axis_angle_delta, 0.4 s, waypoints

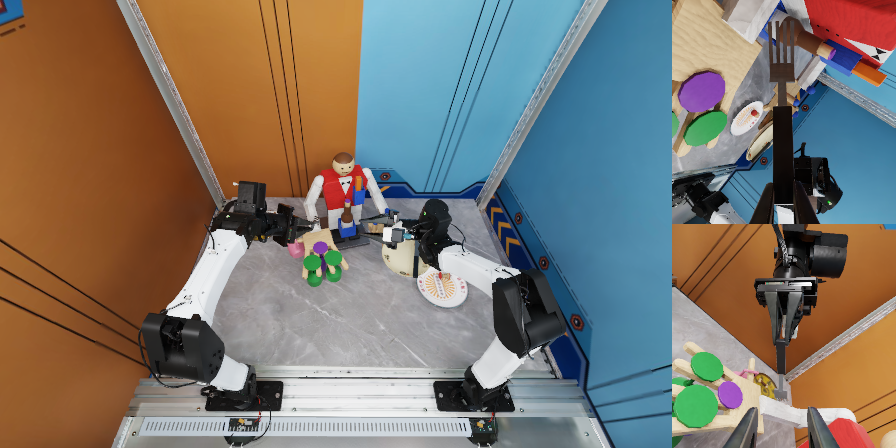R 352 -13 303, 4 100 2, 66 -4 75, 33. L 367 135 294, 40 -75 -52, 62 -20 76, 13. Camera -123 55 885, 64 1 -77, 0 -100 -1

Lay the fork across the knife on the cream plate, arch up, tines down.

right position: 0.6 0.3 0.8; rotation: 0.41 -0.85 -0.33 2.6; gripper: 3.4
left position: -2.5 -3.4 3.9; rotation: -0.91 -0.11 -0.41 13.4; gripper: 0.0
